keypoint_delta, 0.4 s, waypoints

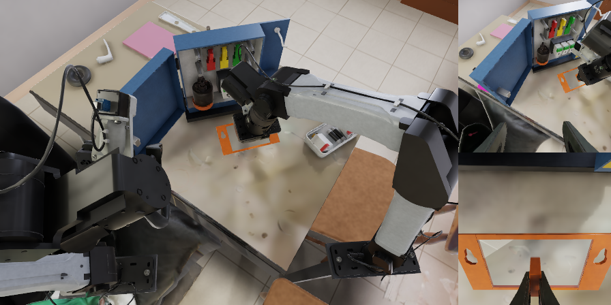R 66 607 375, -10 96 25, 96 2 28, 10. L -135 390 212, 9 57 82, 99 -1 -11, 60. Camera 693, 2 88 47, 100 -2 0

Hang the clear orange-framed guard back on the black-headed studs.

R501476470495460585477458578 L500500500495500500504500499
